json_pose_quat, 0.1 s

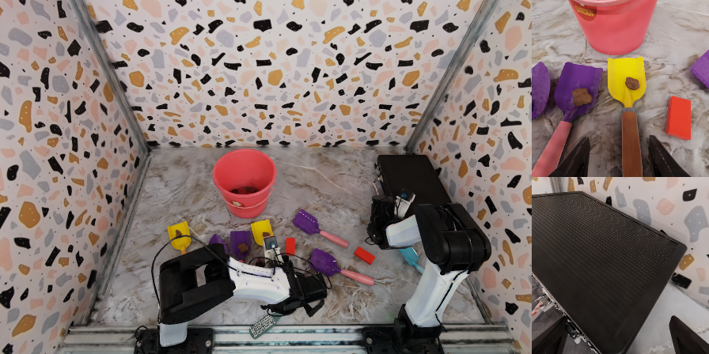R 376 -421 56, 52 -77 -38, -77 -61 19, 92. L 212 53 73, 82 22 -53, 26 -97 0, 50. Camera -138 67 871, 65 -1 -76, -1 -100 0
{"right": {"position": [0.376, -0.421, 0.056], "rotation": [0.312, 0.770, -0.310, 0.463], "gripper": 0.092}, "left": {"position": [0.212, 0.053, 0.073], "rotation": [0.065, -0.868, -0.113, -0.480], "gripper": 0.050}}

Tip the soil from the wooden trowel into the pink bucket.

{"left": {"position": [0.219, 0.042, 0.069], "rotation": [0.063, -0.867, -0.118, -0.479]}}
